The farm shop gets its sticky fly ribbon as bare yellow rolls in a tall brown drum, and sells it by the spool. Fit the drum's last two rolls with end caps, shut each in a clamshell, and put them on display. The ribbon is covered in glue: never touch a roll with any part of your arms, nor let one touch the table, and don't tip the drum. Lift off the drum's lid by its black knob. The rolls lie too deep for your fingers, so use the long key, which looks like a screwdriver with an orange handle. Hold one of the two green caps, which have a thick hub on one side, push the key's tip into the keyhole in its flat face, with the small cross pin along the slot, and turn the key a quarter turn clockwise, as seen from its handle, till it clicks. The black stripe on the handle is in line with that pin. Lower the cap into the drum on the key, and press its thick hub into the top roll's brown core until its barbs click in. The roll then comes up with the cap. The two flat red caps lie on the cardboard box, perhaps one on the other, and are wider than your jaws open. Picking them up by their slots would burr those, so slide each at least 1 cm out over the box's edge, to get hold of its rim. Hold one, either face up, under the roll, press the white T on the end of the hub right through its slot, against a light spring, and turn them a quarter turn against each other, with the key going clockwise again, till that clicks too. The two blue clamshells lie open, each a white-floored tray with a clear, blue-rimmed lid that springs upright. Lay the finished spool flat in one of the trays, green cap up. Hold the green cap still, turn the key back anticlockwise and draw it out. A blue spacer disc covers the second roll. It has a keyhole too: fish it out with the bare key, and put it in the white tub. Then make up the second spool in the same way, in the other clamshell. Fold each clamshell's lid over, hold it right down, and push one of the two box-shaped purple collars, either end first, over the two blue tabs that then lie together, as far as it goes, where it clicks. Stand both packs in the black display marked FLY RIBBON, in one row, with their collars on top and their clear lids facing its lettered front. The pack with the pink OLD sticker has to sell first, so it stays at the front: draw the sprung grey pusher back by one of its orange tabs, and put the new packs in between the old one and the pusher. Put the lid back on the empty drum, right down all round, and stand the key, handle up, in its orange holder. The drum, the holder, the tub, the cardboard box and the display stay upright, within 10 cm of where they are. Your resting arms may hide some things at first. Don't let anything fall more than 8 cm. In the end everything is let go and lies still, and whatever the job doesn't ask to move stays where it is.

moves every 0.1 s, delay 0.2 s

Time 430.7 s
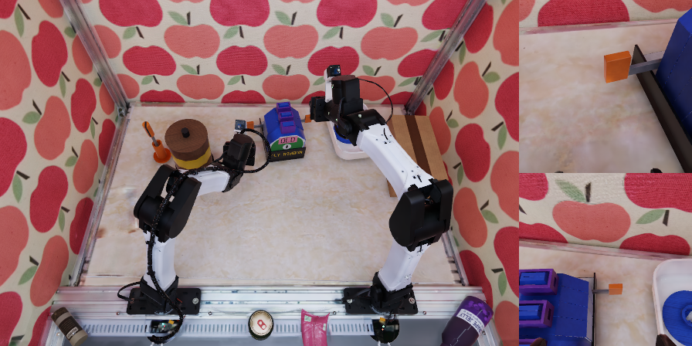C559 R547673418485556581599505515066 L487717411509551586599499489051

L500498501
L500498501
L500498501
L500498501
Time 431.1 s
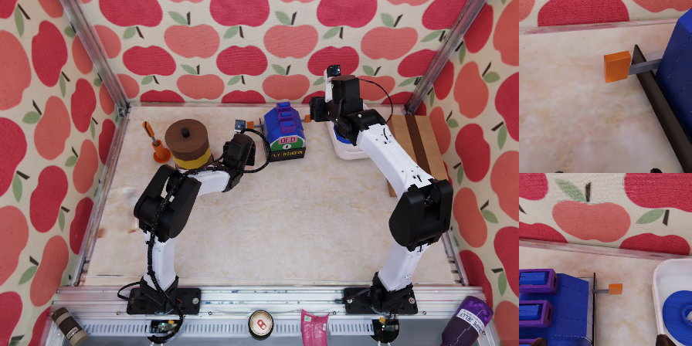C559 R547673418485556581599505515066 L487717411509551586599499489051

L500498501
L500498501
L500498501
L500498501
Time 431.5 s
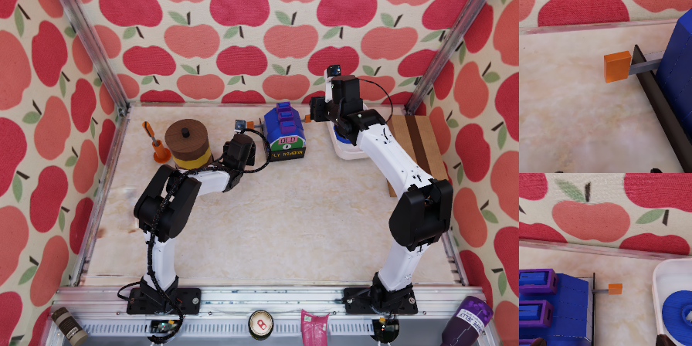C559 R547673418485556581599505515066 L487717411509551586599500489051

L500498501
done
